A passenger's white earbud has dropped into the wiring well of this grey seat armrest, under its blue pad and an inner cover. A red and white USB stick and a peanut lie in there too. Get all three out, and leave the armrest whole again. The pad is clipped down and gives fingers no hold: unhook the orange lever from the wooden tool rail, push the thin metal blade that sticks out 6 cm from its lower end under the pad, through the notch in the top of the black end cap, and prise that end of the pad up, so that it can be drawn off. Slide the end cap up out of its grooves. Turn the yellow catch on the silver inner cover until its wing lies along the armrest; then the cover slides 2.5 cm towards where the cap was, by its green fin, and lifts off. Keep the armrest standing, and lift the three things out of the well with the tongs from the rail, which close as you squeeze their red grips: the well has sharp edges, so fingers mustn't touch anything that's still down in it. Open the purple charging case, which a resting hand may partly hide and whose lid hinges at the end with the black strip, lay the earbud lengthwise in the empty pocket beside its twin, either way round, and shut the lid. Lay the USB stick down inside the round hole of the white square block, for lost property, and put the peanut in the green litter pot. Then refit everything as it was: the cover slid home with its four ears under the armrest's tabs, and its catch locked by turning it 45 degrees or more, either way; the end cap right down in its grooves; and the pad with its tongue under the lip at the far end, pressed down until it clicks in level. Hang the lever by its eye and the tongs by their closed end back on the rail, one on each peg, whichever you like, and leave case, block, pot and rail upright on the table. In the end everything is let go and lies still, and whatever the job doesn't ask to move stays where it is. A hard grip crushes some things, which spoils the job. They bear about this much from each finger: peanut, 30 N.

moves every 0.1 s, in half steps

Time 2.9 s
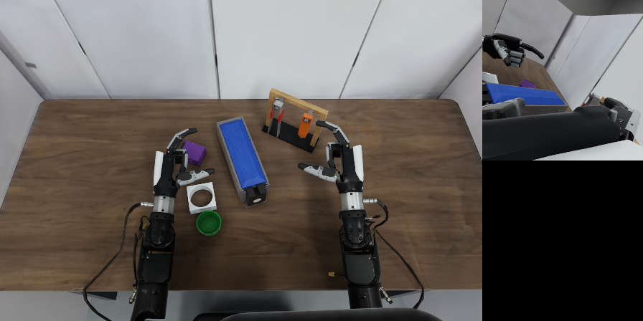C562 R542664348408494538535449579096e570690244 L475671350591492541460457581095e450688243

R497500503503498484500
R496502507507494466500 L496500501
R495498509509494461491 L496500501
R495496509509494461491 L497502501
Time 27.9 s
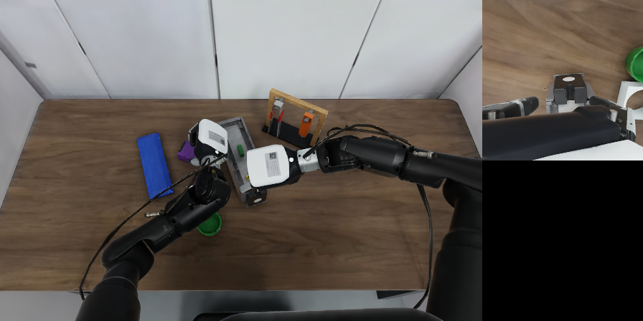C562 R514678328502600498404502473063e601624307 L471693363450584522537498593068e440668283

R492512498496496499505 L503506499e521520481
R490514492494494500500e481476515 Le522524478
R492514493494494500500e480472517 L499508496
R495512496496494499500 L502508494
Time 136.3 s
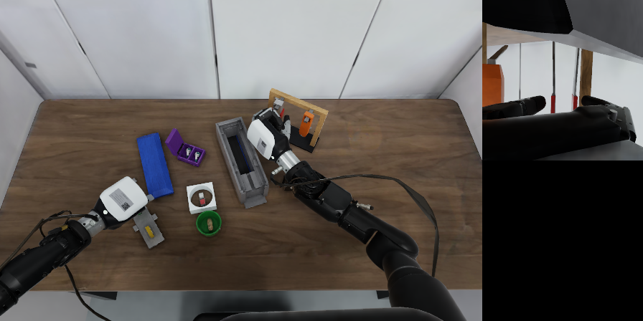C562 R524678380544529585411505544044e581669289 L431700321487597522583499556016e382637242

R485496474 L503506499
R474492450 L503506499
R475494433489494501500 L500504500502498501486
R485500428480488502500 L500504500500498500486
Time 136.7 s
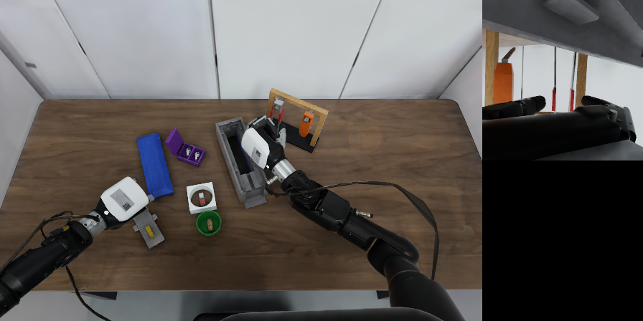C562 R520677371542533585409507542045e583670286 L431700322487597522583498556009e382637242

R502496435475482505500 L502474501
R515494446473480504500 L506444502
R519490456479482501494 L524434510501504503500
R517490461480484502494 L542432526505508504496
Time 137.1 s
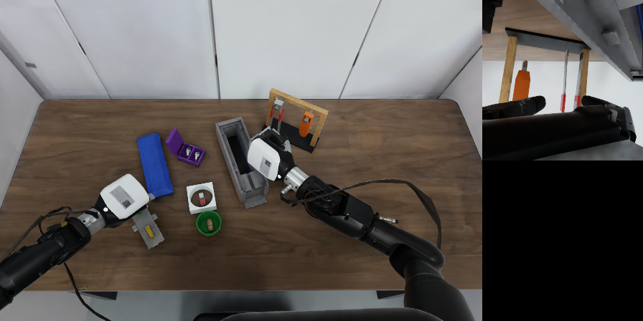C562 R522677361531549582405511529045e593668284 L433694321485597519583502556009e381634244

R512494464480486502500 L553438532504508499496
R511494466483486501500e549460512 L561444532503508499496
R511494466482486503500e552452515 L567448534504508501496
R512492468485486501500 L570450535504510499496
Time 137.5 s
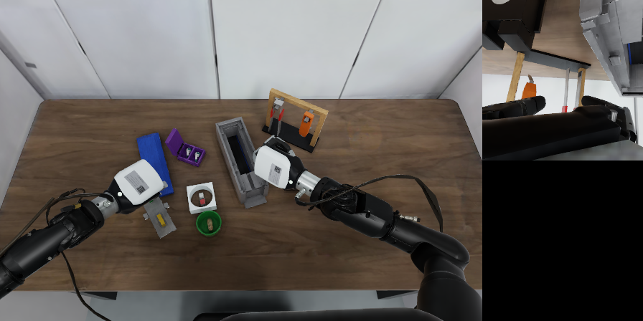C562 R524678353522561576402513517045e602661285 L443685326485597519585503552009e384635252

R512488470485486501494 L575456535503510499496
R510490468483486501494e542448514 L572458536503508499496
R510492468483486501500e541442515 L574458537503508499496
R512490470485486501500 L576462537504508499496
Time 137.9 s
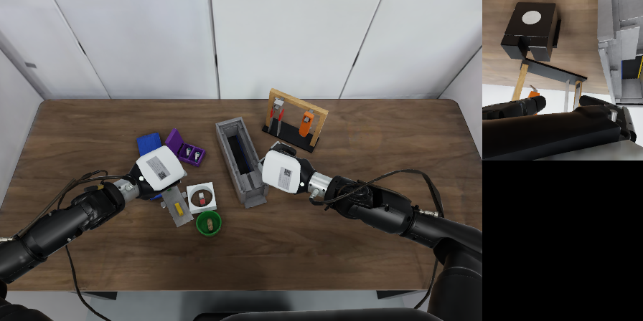C562 R526678347514571569401513507041e609653286 L455679331484597519587505549009e389637264

R510492468483486501500 L577466540504508499496
R510494468483486501500 L577470535503510499496
R510494470483486501494e532442512 L577474535503510499496
R512494468480486502494e531434514 L578478538502508501496
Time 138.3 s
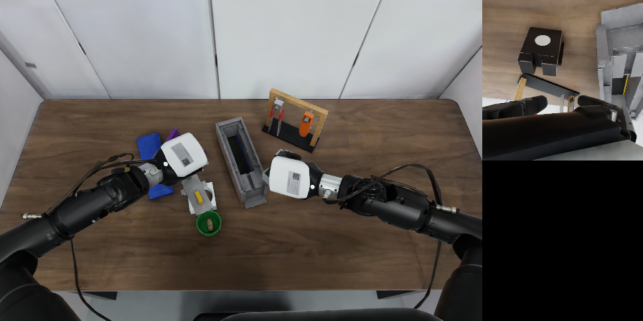C562 R527678339506581559401511495035e615646286 L468676337485597520590505544009e397640276

R513492473483486501500 L579482536500508500496
R513494473485486501500 L581488535500510500496
R512498468483486501500 L581492535502510501496e566516555
R514500469481488500500e518444510 L580496532502510501496e567514551
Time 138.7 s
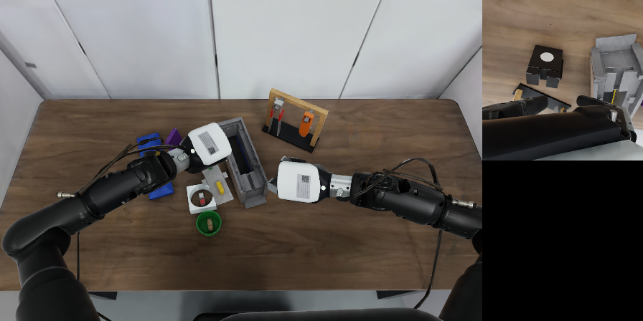C562 R529677332499588548402507483034e619638287 L482675344484597520591506540009e408641286

R515498473481488500493e517436514 L581502530500512500496
R516496478484488499493 L574502530502510501496
R512496481488490498500 L565502527502508501496
R510498482490492499500 L556502522502508501496
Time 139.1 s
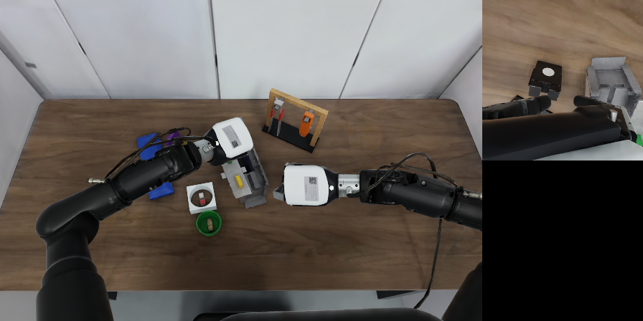C562 R531677327495592538403505475027e621630288 L493677349484597521593508535009e419643293

R508498482487492500500e503458511 L543508516502506501496
R507498485489494501500e501450515 L530512512
R509496492492496499500 L523514507
R506496494494496500500 L519512506500504500496
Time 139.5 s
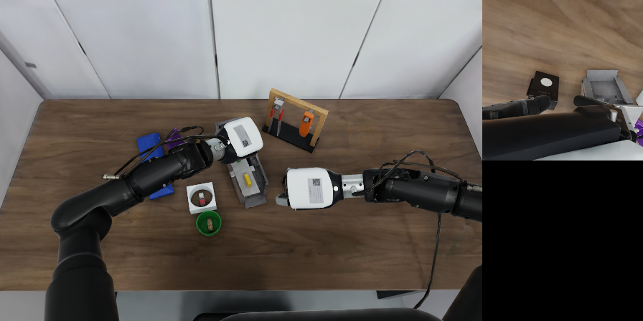C562 R532677324492595531405502470027e621624290 L498680351484596521594508533009e424644296

R504498495496496501500 L517510506
R504498493494496500500e496466511 L515508507
R505498491494498500500e496460513 L515506507
R508496496496498499500 L515506505
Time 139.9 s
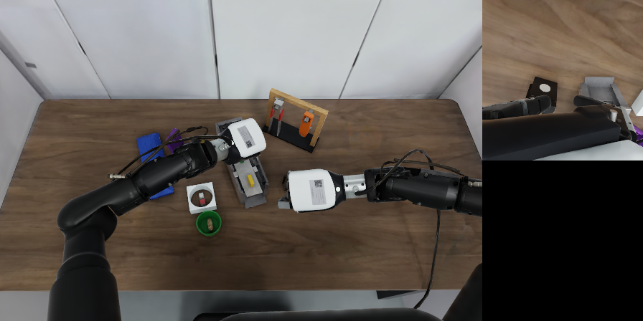C562 R533677322491596527406501467027e621620291 L500682352484596521594509533009e426645296

R505496497 L513506504
L510502503
Re496484505 L506498502
Re496486507 L504498501
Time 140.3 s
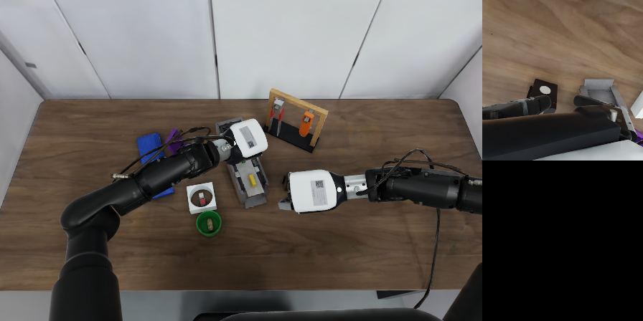C562 R533678321492596526406501466027e621618292 L501683352484596521594509533009e427645296

R501496504
R499494504 L502496501
hold
hold
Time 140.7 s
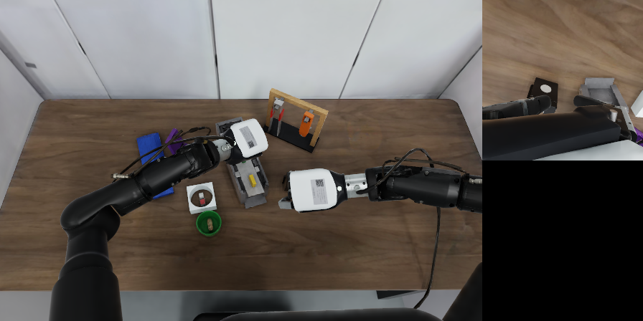C562 R533677321492596526406501467027e621617292 L501683352484596521594508533009e427645296

hold
hold
hold
L501510503500502500496
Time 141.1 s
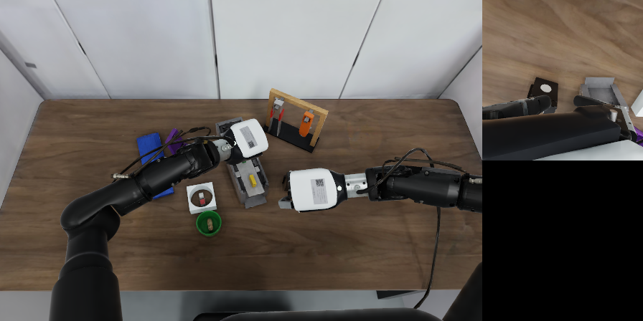C562 R533677321491596526406501467027e621617292 L502683352485596522594508532009e427646296

L501522504
L503520505
L507512504
L504512501502500494496
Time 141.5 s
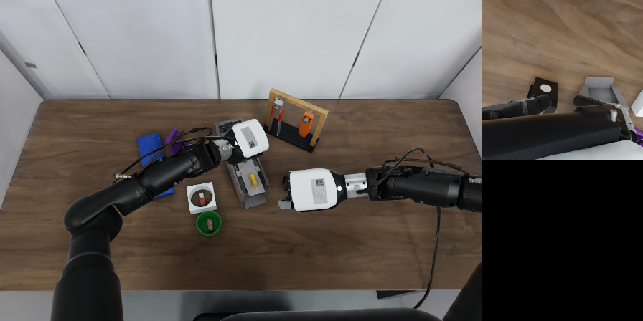C562 R533677321491596526406500467027e621617292 L502685354485596523595507531009e428647296

L498514499504500489496
L492518498502498488496
L492522498501498490496
L492516498500498494496
